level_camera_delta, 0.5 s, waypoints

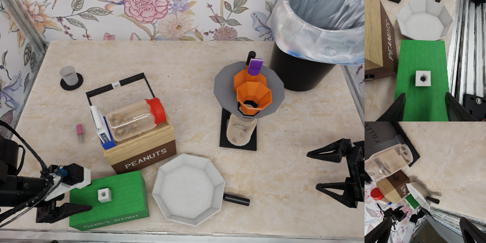R 306 589 206, -73 62 29, 35 70 -62, 92. L -231 577 150, 69 71 12, 20 -3 -98, 55. Camera 710, -2 86 51, 100 2 0

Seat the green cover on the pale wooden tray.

R500500500500500500501 L529528510504500502499
